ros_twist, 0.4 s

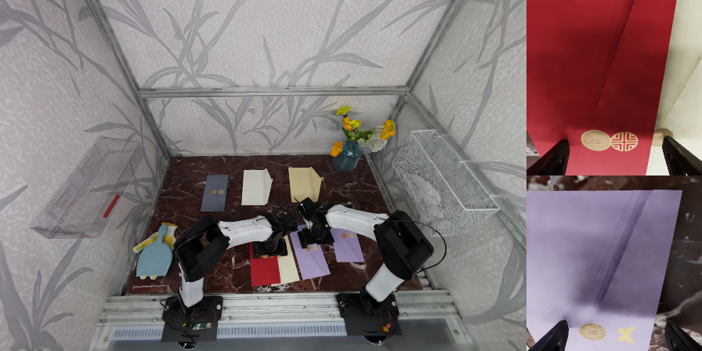R 220 -147 16, -2 1 -100, 17 -99 -2, 85. L 180 33 20, -1 -1 -100, 8 -100 0, 84. Camera -120 60 886, 63 -1 -78, -2 -100 0

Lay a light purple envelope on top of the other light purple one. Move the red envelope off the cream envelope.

right_twist: {linear: {x: -0.028, y: -0.021, z: -0.030}, angular: {x: -0.09, y: 0.12, z: 0.00}}
right_gripper: {position: 0.080}
left_twist: {linear: {x: -0.017, y: 0.026, z: -0.035}, angular: {x: 0.12, y: 0.08, z: 0.01}}
left_gripper: {position: 0.080}
